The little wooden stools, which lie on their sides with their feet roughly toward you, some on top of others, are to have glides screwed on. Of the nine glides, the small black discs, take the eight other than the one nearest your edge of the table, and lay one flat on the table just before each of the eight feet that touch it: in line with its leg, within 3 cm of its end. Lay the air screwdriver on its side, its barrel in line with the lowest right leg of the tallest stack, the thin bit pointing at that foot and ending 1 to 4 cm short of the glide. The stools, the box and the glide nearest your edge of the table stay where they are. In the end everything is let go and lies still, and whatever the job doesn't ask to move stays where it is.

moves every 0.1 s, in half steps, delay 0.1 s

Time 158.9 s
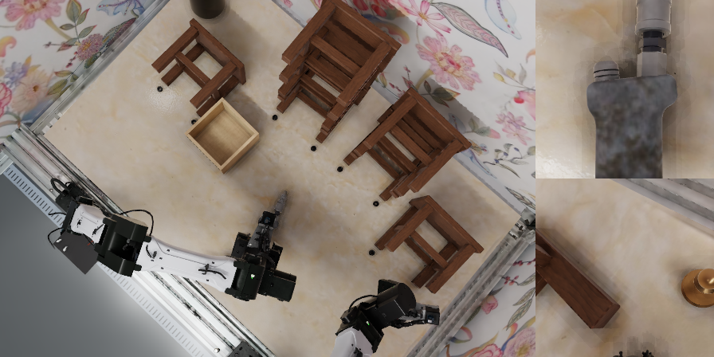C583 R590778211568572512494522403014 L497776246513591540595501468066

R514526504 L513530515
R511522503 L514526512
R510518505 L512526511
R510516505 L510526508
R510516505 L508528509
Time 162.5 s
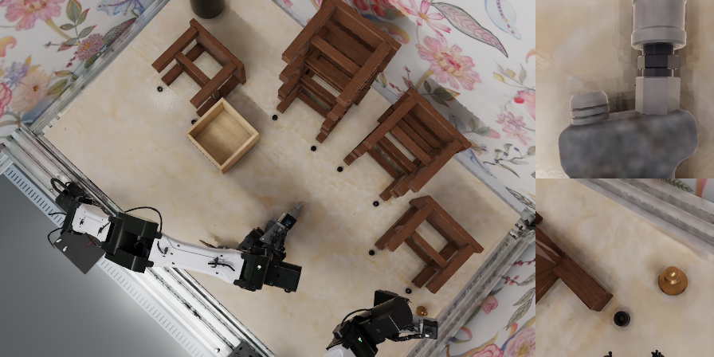C583 R586768207570571513495523403024 L503782248516592537576513436040

R482512492496502504500 L557430486506558492490
R483508494 L559430490505560490490
R490502495 L557428494503560489490
R499494496 L558426501502560487490
R503492497 L558426504501558486490
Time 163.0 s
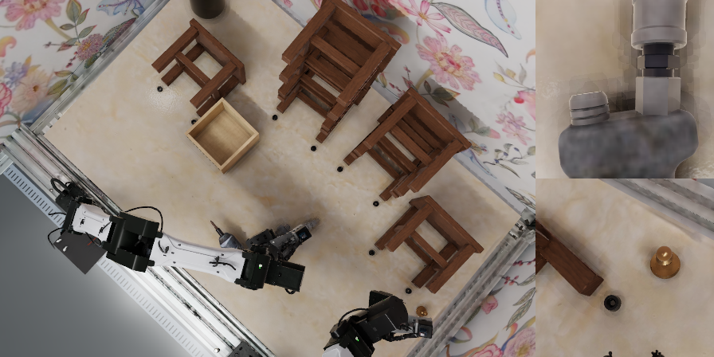C583 R583771206567573512494521402024 L507783246522593531549517415040

R504496499 L558426507499558484490
R503498500 L556428508497560484490
L553428508495560483490
L549430509492562483490
L545432511492562483490
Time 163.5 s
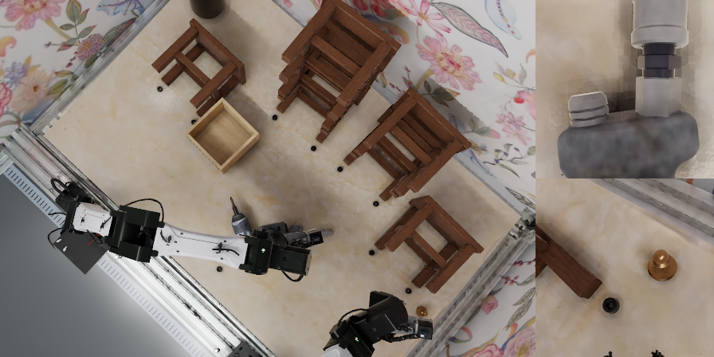C583 R583770205568572511494521402024 L514783249528594519519514403040

L543432512492562483490
L542434513491562484490
L542434513491562484490
L543434512492562483490
L548436511491560481490
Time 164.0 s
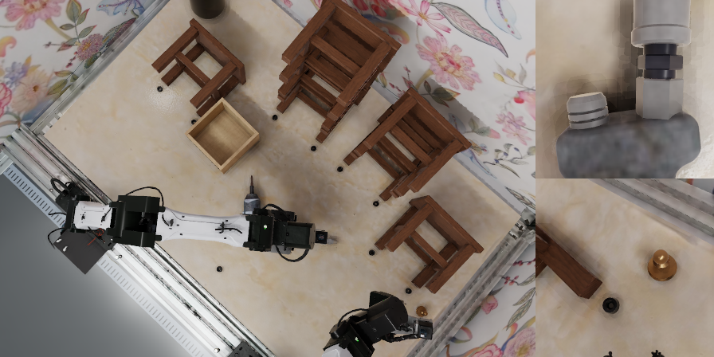C583 R583770205568572511494521402024 L516784253529596501486506401040

L548438508490560480490
L548440505490560480490
L547444504490562477490
L547446504488562475490
L544456504487558474490
